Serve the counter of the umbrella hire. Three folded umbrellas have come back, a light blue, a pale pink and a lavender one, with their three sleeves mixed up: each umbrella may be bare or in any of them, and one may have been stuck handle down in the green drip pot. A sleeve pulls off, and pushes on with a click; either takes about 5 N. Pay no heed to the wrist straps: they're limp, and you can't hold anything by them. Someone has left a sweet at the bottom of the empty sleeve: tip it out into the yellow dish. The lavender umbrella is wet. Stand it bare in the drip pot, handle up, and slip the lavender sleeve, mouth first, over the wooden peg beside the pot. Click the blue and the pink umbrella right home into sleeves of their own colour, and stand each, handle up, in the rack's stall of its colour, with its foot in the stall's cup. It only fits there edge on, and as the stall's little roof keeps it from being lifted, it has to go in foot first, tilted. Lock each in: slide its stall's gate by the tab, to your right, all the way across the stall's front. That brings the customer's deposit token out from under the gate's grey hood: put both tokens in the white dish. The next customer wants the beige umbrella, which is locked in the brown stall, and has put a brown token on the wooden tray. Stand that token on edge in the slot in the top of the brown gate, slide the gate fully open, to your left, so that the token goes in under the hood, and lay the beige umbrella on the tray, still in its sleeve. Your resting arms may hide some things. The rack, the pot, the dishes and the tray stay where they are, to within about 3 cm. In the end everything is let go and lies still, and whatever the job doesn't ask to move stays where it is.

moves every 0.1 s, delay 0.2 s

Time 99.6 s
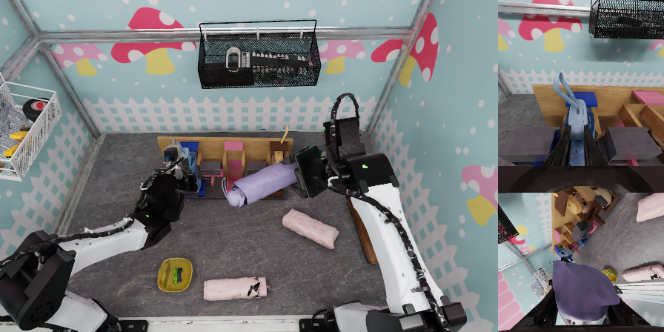C552 R521643358447570548535570437057 L452664388505512599600497496016

L496534500491498504490
L496536500490499504490
L496538500490499504490
L496538499490499504490
L496538499490499504490
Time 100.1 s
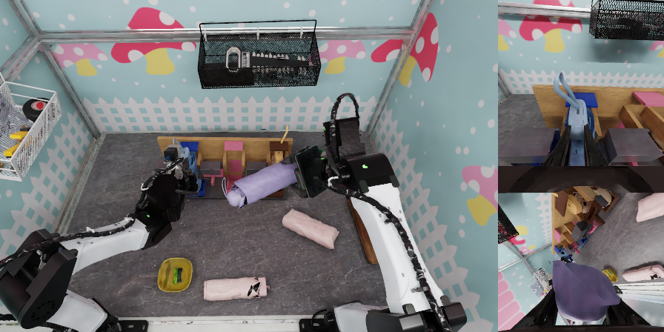C552 R521643358447570548535570437057 L452664388504512599600496496016

L496538499489499505490
L496538499489499505490
L496538499489499505490
L496538499489499505490
L496538499489499505490
L496538499489499505490
L495531498489499505490
L495523496489499505490
L495516495489499505490
L494509494489499505490
L495503493490499505490
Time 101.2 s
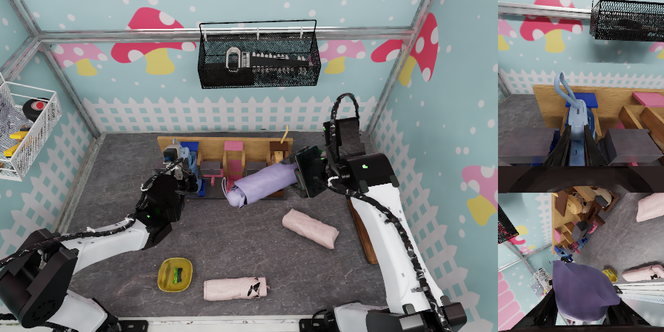C552 R521643358447570548535570437057 L452664388504511599600496496015

L494496492492499505490
L494493493493499505490
L494490493494499504490
L493492495493498503490
L493494495493498502490
